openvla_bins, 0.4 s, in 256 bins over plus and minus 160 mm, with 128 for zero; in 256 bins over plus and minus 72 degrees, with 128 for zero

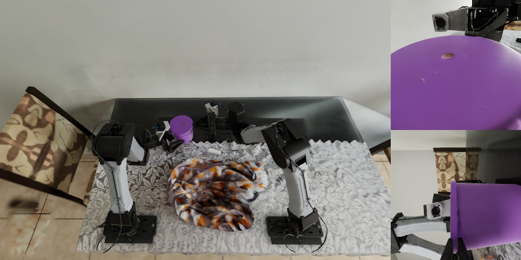R -1 -23 899, -99 2 14, 13 52 84, 6. L -81 16 949, 91 -31 29, 41 78 -47, 93. Camera 869, -2 -51 -86

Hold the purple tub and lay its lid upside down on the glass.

143 116 103 129 130 125 0 129 128 128 128 128 128 162
